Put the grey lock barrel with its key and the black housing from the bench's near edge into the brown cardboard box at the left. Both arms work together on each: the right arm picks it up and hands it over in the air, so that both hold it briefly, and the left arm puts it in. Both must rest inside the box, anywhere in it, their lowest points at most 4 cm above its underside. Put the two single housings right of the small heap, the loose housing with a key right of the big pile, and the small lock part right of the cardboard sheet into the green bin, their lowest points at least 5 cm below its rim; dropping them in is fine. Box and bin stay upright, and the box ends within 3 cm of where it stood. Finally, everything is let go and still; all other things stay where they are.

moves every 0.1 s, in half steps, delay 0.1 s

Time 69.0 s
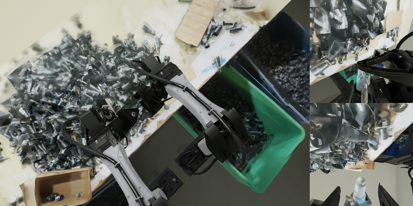C578 R482712285443570457571516432054 L481709283545569556545428553024

R567510578532480493500 L406488440488484533500
R573514577534476492500 L404486435487484536500
R581516580533476490500 L400486428483484538500
R561514563527480491500 L420486445489490535500
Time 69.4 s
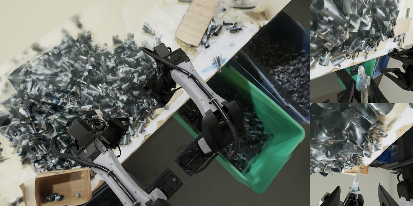C578 R493713295450576458578519441054 L471709274537576553542435563024

R565512561529480490500 L419488443486490534500
R573512564528480488500 L418488432483488533500
R588514574528478485500 L405488421480484535500
R569514559522482486500 L422490436482490531500
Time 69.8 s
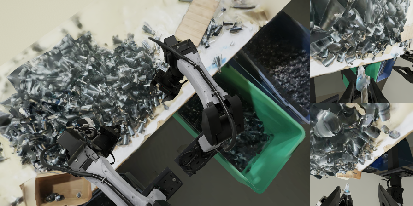C578 R501714301455580461583522449054 L464708268530580552543440568024

R570514558522482486500 L423490434480490531500
R578512561523480484500 L421490426477488530500
R592512570525480483500 L411490413475484531500
R573512555520484485500 L428494429477490525500
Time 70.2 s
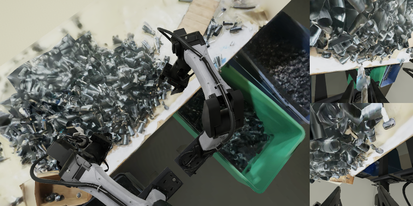C578 R509715308461585464588523459054 L457707261521585548542448574024

R577512553520482485500 L427496427476490524500
R583510556520480483500 L422498419473488523500
R596512568522478482500 L411498406471484526500
R576510551519484484500 L431498423473490523500
